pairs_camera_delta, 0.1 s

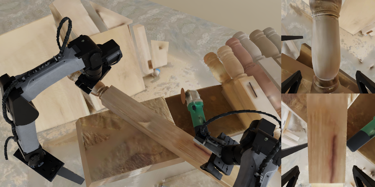R 233 211 699, -32 29 90, 56 -71 43, 93. L -188 -52 834, -20 25 95, 57 -76 32, 93. Camera 912, 0 -49 -87

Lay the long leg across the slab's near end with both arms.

R: position x=-10 y=+5 z=+26 rotation rx=+0.8 ry=+1.1 rz=+0.4 | L: position x=-11 y=+5 z=+22 rotation rx=-1.9 ry=-2.1 rz=+1.1
